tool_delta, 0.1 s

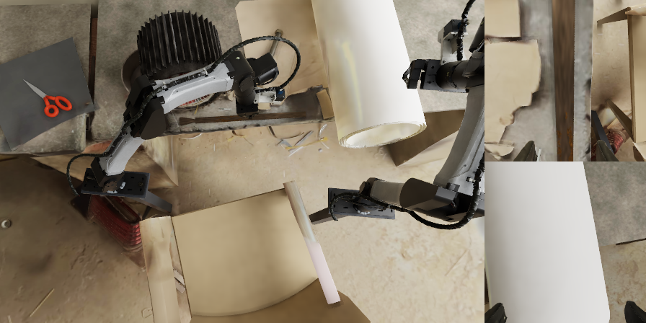R 454 639 395, 3 87 49, 100 0 -7, 93. L 28 876 423, 15 99 2, 7 1 -100, 47. Camera 947, 0 96 27, 100 0 0

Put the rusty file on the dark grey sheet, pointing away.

R500500500 L493495537500494500500
